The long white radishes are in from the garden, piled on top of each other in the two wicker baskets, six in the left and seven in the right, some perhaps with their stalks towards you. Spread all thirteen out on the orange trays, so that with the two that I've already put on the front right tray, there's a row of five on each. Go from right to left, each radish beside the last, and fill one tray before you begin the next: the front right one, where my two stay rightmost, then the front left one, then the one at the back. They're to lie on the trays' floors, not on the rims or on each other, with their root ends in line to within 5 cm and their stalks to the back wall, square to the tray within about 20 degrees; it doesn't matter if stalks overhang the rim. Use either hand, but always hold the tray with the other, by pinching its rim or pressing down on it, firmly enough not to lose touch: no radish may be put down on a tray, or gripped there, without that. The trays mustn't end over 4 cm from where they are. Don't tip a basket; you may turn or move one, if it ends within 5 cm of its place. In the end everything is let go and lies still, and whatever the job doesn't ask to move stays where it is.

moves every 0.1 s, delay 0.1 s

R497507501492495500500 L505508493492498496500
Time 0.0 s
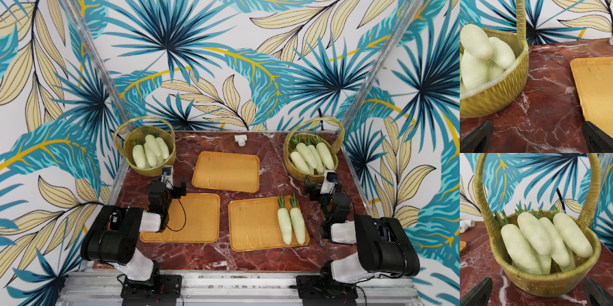C551 R596689376503516599600500497093 L444700381501534594600509495093

R494513502483490500500 L511515486485497492500
R493505505477486499500 L525516474476497487500
R494497507475483499500 L537512467470497483500
R495495506472481498500 L552507459463499479460
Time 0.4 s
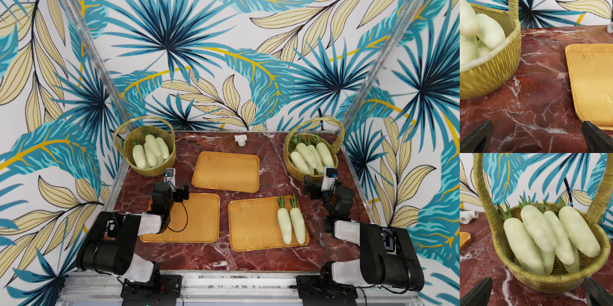C551 R596688378496527596600500504093 L449704376505547588600500495093

R496501503468480497500 L560509451457501478460
R496502502466480495500 L570510443451506477460
R497499502466479494500 L576510437448511477460
R498501503466480494500 L576507439450516478460
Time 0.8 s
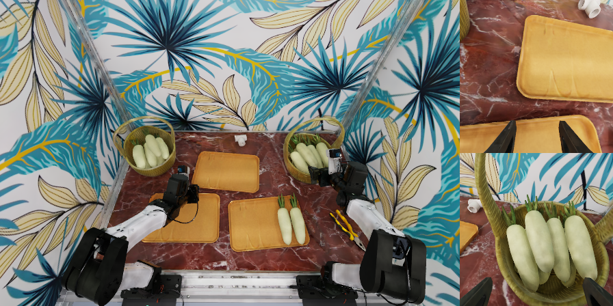C551 R598679385484548586598497520093 L471700367523571567597477491035

R501502502466481494500 L574506443453519480475
R500502501471484495500 L564507451460520483494
R500500501476487495500 L556503458467519485500
R499500498484492498500 L544499468476516489500
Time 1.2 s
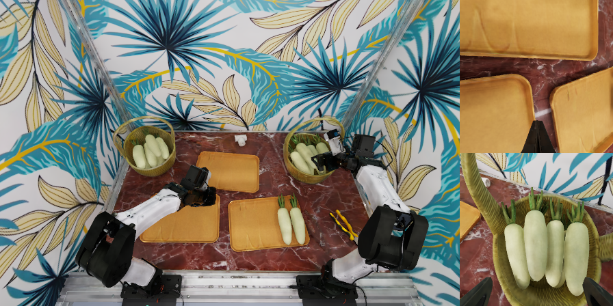C551 R600674393477569569594496535093 L493701355547584528588455488000

R499499500490496500500 L535496477482513491500
R499501497494498501500 L523496486489508495500
R499501497496499501500 L513497492494505497500
R499501497 L507497495496503499500
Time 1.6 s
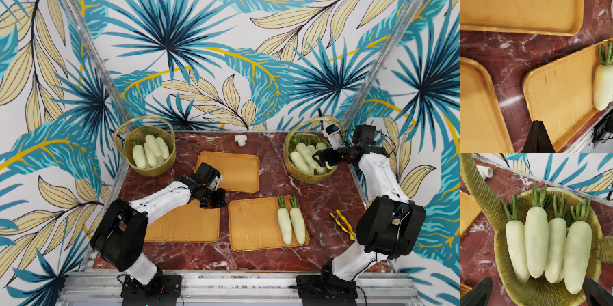C551 R600673394475575561592499539093 L502702350555583509583446486000

L505497496497502499500
L505497497
L505497497
R499498501 L505497497
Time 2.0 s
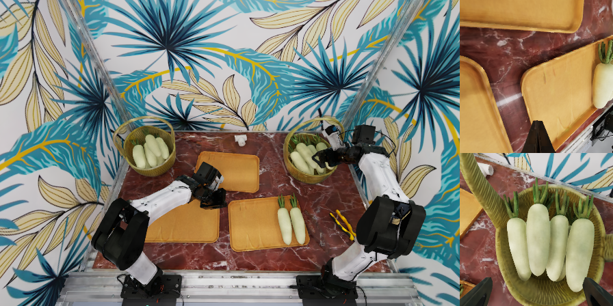C551 R600674393475576560592500539093 L502702349555583508583446487000

L504497497
L502498498
hold
hold
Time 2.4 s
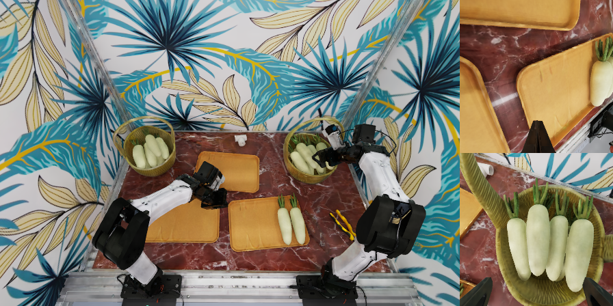C551 R600673394475576560592500539093 L503701349556583506583445486000

hold
hold
R502504505503502494460 L505507505502499499500
R504508510505504488460 L510514510503497499500
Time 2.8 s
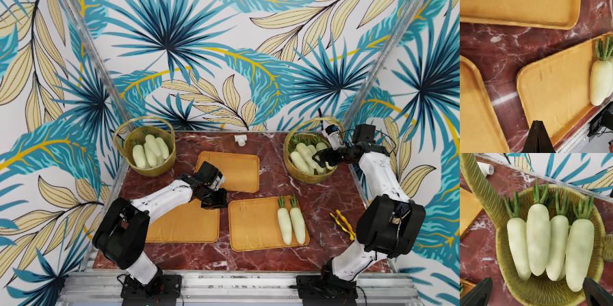C551 R600673394475576560592500539085 L504701348556583505582445487000

R502517514507505484473 L514526511503497499500
R495524515507504482495 L514536510502497499500
R492527516506503487500 L507536505501497501500
R494527518505502493500 L501532502501498502500
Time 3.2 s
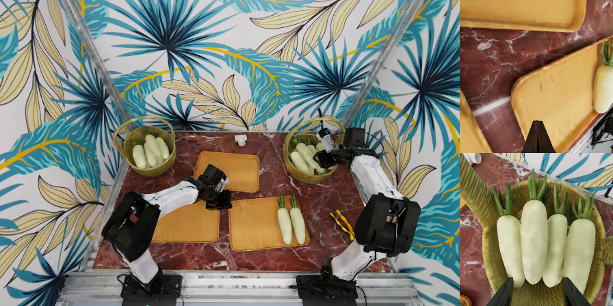C551 R599681396484577561592488539051 L508709350557582505582444487000

R500528518504502497500 L497522501502498502500
R503534515503502499500 L496517501502498503500
R502536511501502499500 L494518500501498504500
R502533509 L493519498500498505500
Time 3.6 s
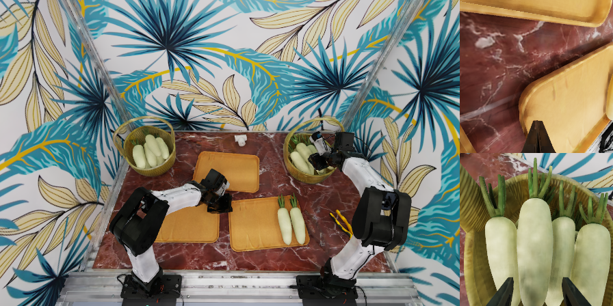C551 R598690400486577563591485539051 L508715349556583505583445487000

R501524507 L490522496499497506500
R501517503501502499500 L486526493498497507500
R500509501 L484526490497497508500
R500509499 L482527488495497509500
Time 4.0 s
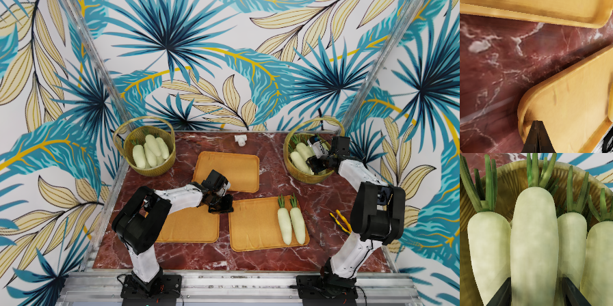C551 R598696402486576563591484539051 L509716350557582506582444487000

R500509499 L481526488495497510500
R500509499 L480526488495497510500
R500509499 L480526488495497510500
R500509498 L480526488495497510500
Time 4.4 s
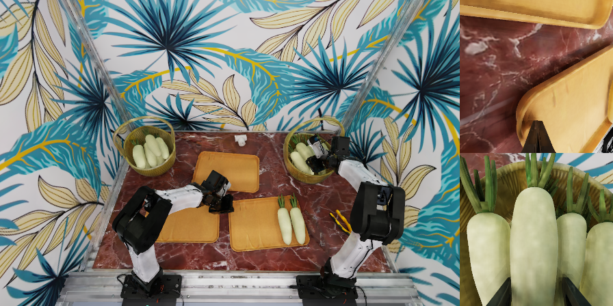C551 R598696403487576564591484538051 L510716350557582506582444486000

R500509497498501500478 L480526488494497510500
R500509496497501500478 L480526488494497510500
R500508495497501500487 L480524488495497510500
R501508495497501500489 L480524488495497510500
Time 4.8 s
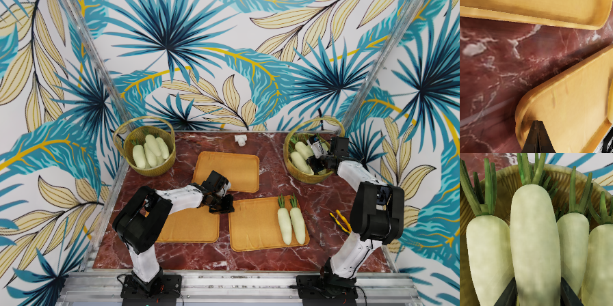C551 R598696403487575565591483538041 L510716350558581506581443486000

R501507496497501500489 L480524488495497510500
R501507496497500499489 L479524488494497511500
R499495496499499501490 L479524488494498511500
R498484497502499503490 L479524488494498511500
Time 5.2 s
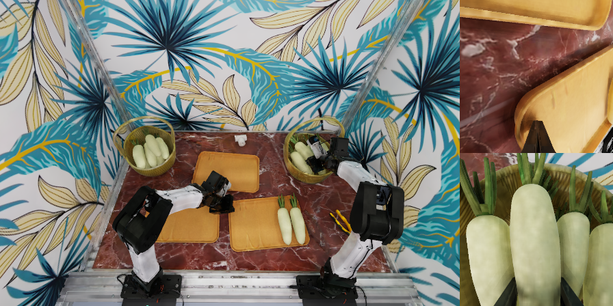C551 R598696403487575565591483538041 L510716350558581507581443486000

R498471496505499504490 L479524487494498511500
R498459495508500506490 L479524487494498511500
R499453486508505507490 L480524487494498511500
R498447480509508507490 L479524487494498511500
R496450465508513507490 L479524487494498511500
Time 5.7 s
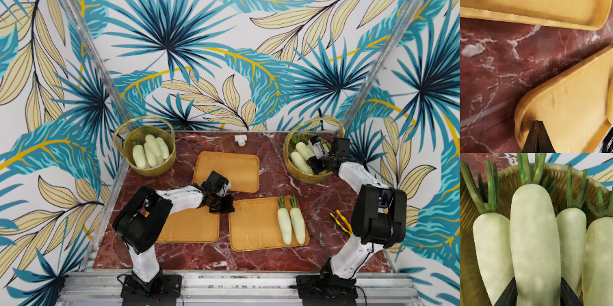C551 R597694400487575565593486534041 L510717350558581507581443486000

R496455454506518506490 L479524488494498511500
R493464441504522505490 L479524488494498511500
R488469436503522505490 L479524487494498511500
R480477434503521505490 L479524487494498511500
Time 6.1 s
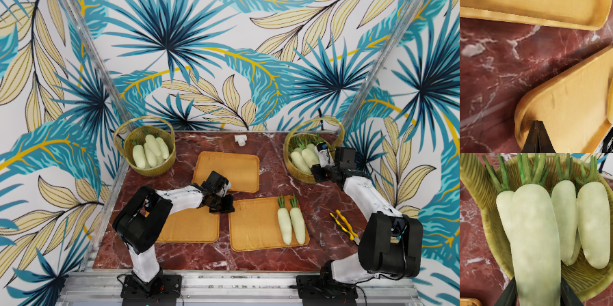C551 R596688382496576565598490518041 L510717350558581507581443486000

R477483435503520505490 L480524487494498511500
R470491438504518505490 L479524487494498511500
R466496441504518505490 L479524487494498511500
R461500448505516506490 L479524488494497511500
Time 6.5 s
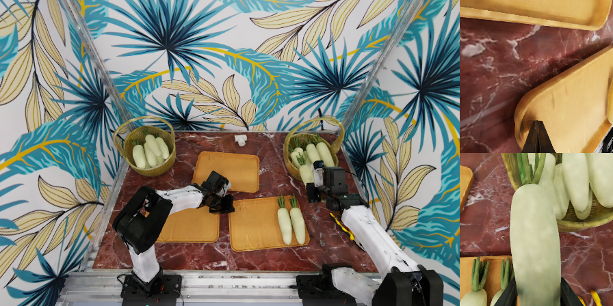C551 R586687362502578563600493505041 L510717350558581507581443486000

R459501454506515507490 L479524488494498511500
R457504461507513508490 L479524487494498511500
R455505465507513510490 L479524488494498511500
R454506468506510510490 L479524487494498511500
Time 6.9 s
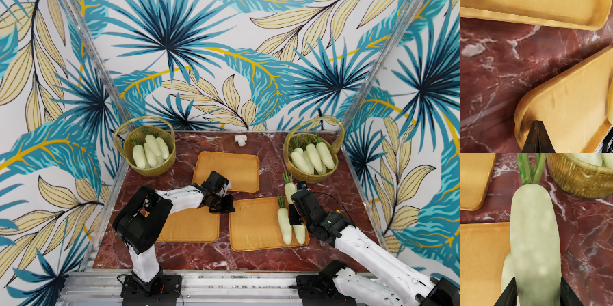C551 R568693344503579561600494503041 L510717350558581507581443486000

R452507469505508510490 L479524487494498511500
R458506474504505509490 L479524487494498511500
R462505479503502508490 L479524487494498511500
R473505491504501507490 L479524487494498511500
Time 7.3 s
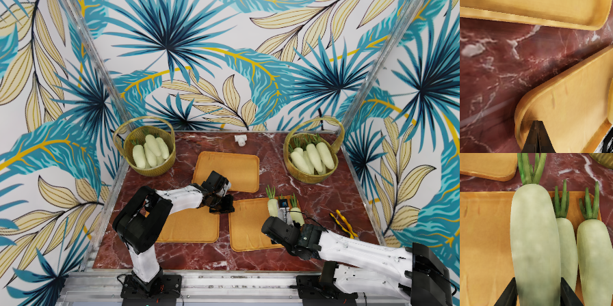C551 R550702329500580560600495506041 L510717350558581507581443486000

R480508498504499506490 L479524487494498511500
R488505504504500506490 L479524487494498511500
R492501505504500505490 L479524487494498511500
R491493507504500506490 L479524487494498511500
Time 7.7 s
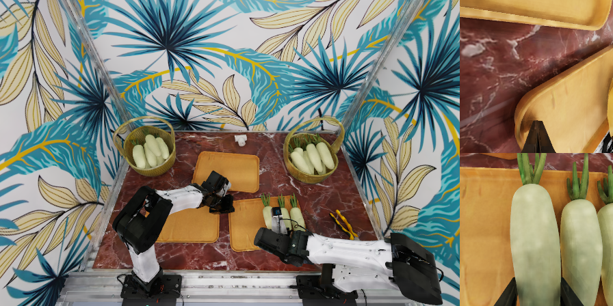C551 R548708325501581559599493508041 L510717350558581507581443486000

R490489507505500506490 L479524487494498511500
R491488507504500506490 L479524487494498511500
R492488506504500506490 L479524487494498511500
R492488506504500506490 L479524487494498511500
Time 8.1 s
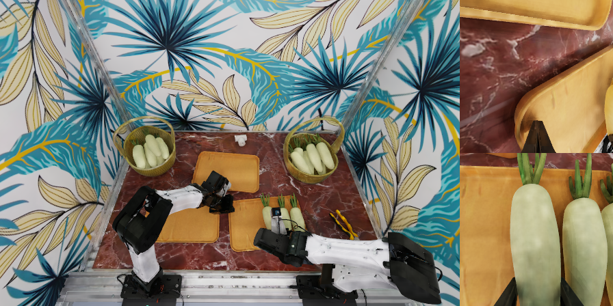C551 R547709326501581559599493508041 L510717350558581507581443486000

R492488506504500505490 L479524488494498511500
R493489506504500505490 L479524487494498511500
R495490505503500504490 L479524487494498511500
R496492504502500503490 L479524487494498511500
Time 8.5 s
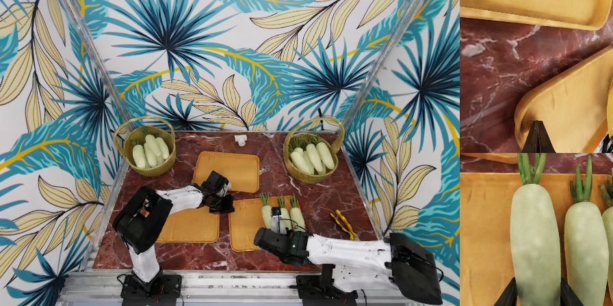C551 R546708326499580560600495508041 L510717350558581507581443486000

R497495502 L479524487494498511500
R498498501 L479524487494498511500
R498498501 L479524487494498511500
R498498501 L479524488494498511500
R498498501 L479524487494498511500
R498499501 L479524487494498511500
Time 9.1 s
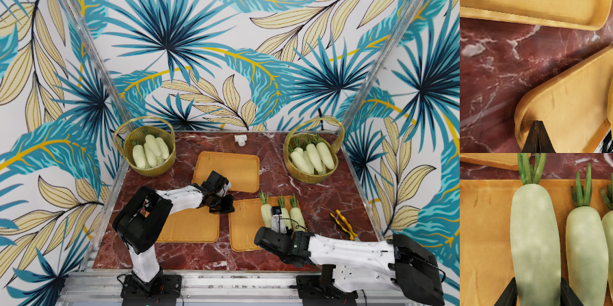C551 R546706327497579561600497508041 L510717350558581507581443486000

L480524487494498511500
L479524487494498511500
L479524487494498511500
R501505500500502501490 L479524488494498511500
R502509501501505502490 L479524488494498511500
R502515501501506502490 L479524487494498511500
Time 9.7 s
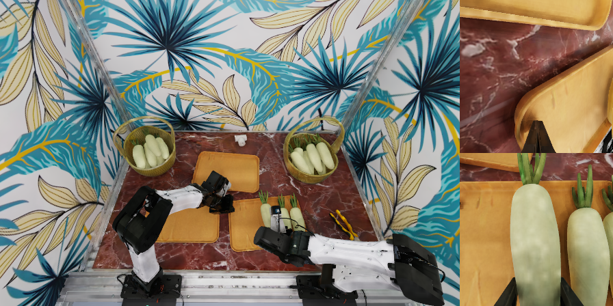C551 R545706327497579562600498508041 L510717350558581507581443486000

R504522501501505501490 L480524487494498511500
R506525500500504500490 L480524487494498511500
R506524499500502500490 L479524487494498511500
R505518498 L479524488494497511500
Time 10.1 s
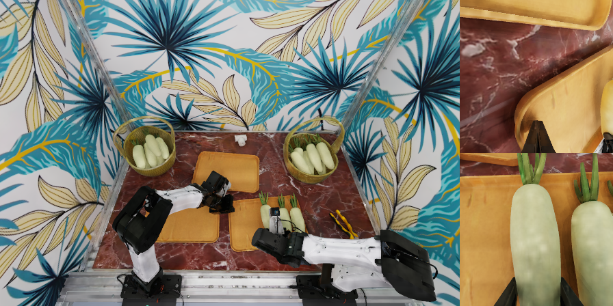C551 R545711328498578562600498505041 L510717350558581507581443486000

R506515497500501500490 L479524488494497511500
R508512496498501499514 L479524488494498511500
R508511496498501498508 L479524488494497511500
R509510495497501498506 L479524488494498511500
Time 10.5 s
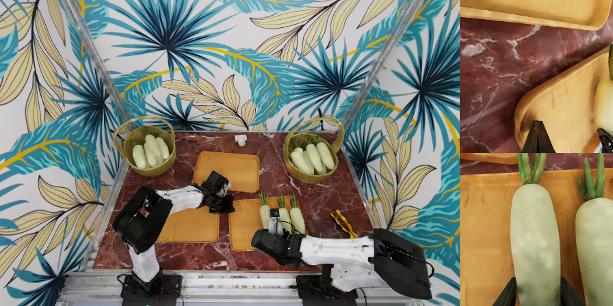C551 R544713328498577564600500504046 L510717350558581507581443486000

R508510495497500498500 L479524487494498511500
R508510495497500498500 L479524488494498511500
R508510495497500498500 L479524487494498511500
R507508495497500498500 L479524487494498511500
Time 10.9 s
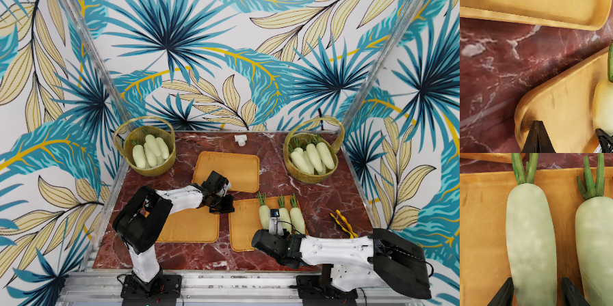C551 R545714328498577564600499504049 L510717350558581507581443486000

R509494493497501497500 L479524487494498511500
R511481491497502496500 L479524487494498511500
R509463490497501496500 L479524487494498511500
R503449491 L479524487494498511500
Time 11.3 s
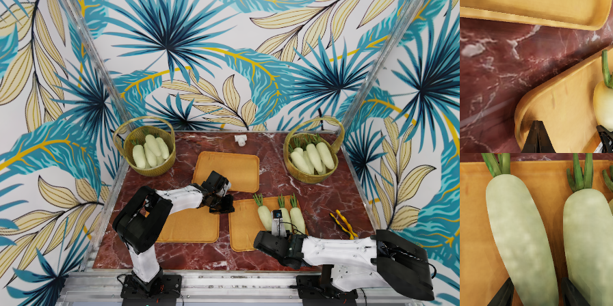C551 R548713327502579562600495503049 L510717350558581507581443486000

R502450495499495497500 L479524487494498511500
R507459498499491495500 L479524487494498511500
R518471510498487493500 L479524487494498511500
R523476520498484493500 L479524487494498511500
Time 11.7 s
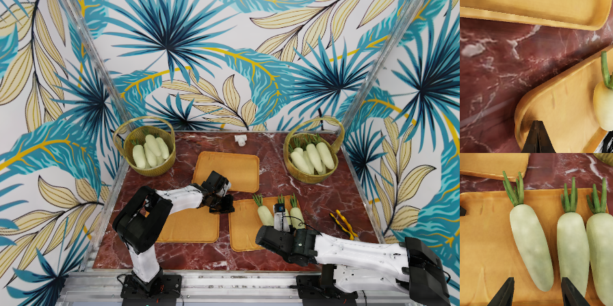C551 R547699326499578562600498505049 L510717350558581507581443486000

R529475533500483496513 L479524487494498511500
R529475537501481498513 L479524487494498511500
R528474541502482500508 L479524488494498511500
R525475542503482501500 L479524487494498511500
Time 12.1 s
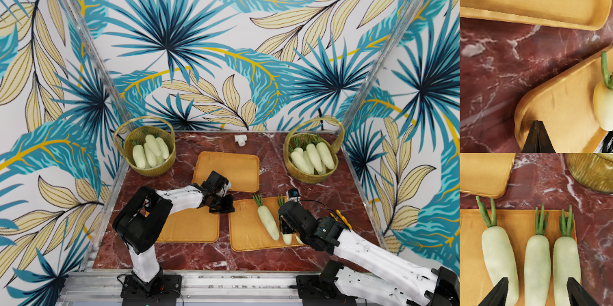C551 R562692337499579561599494509061 L510717350558581507581443486000

R524471547504482503500 L479524487494498511500
R525465553507483504500 L479524487494498511500
R530464559509485504500 L479524488494498511500
R535465563509486504500 L479524487494498511500
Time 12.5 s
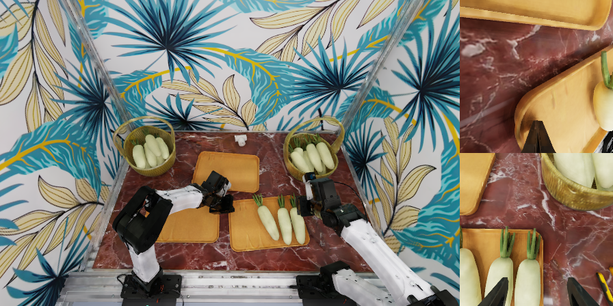C551 R578688351498581558599495511061 L510717350558581507581443486000

R539467565509487503500 L480524487494498511500
R542468566509489503500 L480524487494498511500
R542470564509489502500 L479524488494498511500
R543472563509491502500 L479524488494497511500
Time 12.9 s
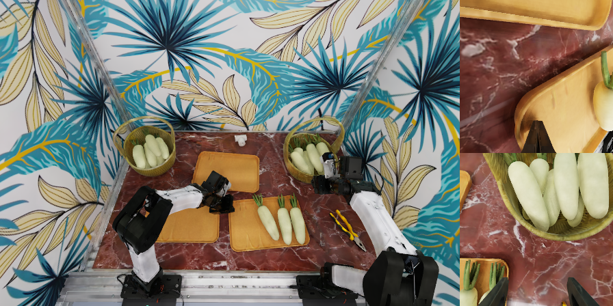C551 R596683370495581559599498511061 L510717350558581507581443486000

R540474558508492502500 L479524488494498511500
R537476553507493501500 L479524487494498511500
R528480542505494501500 L479524488494498511500
R521483532504495502500 L479524487494498511500
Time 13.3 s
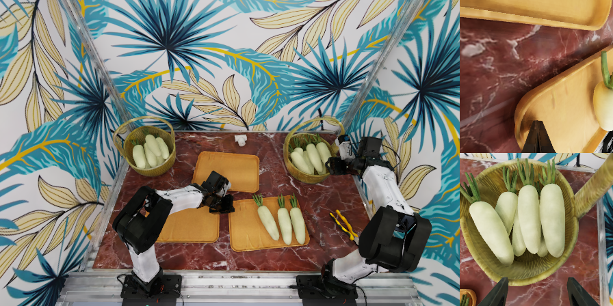C551 R612679386494578562599498512061 L510717350558581507581443486000

R511487520503496502500 L479524487494498511500
R505489512503497502500 L479524487494498511500
R498490507503497502500 L479524487494498511500
R496490506503497502500 L479524487494498511500
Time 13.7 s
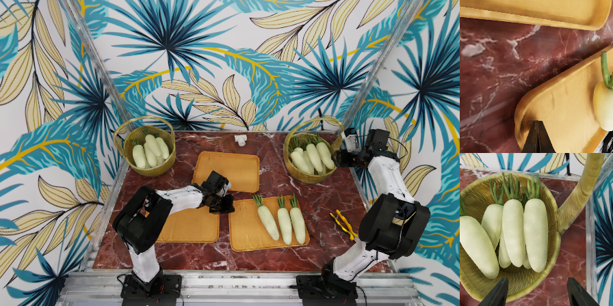C551 R619677393494578563599498512061 L510717350558581507581443486000

R496490506503497501500 L479524487494498511500
R496490506503497501500 L479524487494498511500
R496491506503497501500 L479524487494498511500
R496491506503497501500 L479524487494498511500
R497492505503497501500 L479524487494498511500
